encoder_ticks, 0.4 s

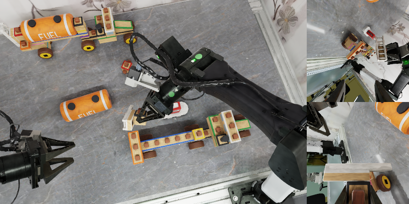R joints 28 114 91 -57 -59 -15, 289 10 169, -32 80 -51, 58 -26 -77, 31. L joints 10 80 63 -79 55 -31, 228 207 205, 9 -81 -57, 67 -38 64, 47. Camera 162 7 759, 26 -6 -96, -22 -98 0
2362,3341,3080,1396,1379,1875,31,2160,2956,2762,1147,2676,1694,47

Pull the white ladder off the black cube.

2428,3334,3069,1345,1232,1878,0,2119,2971,2746,1101,2798,1593,47
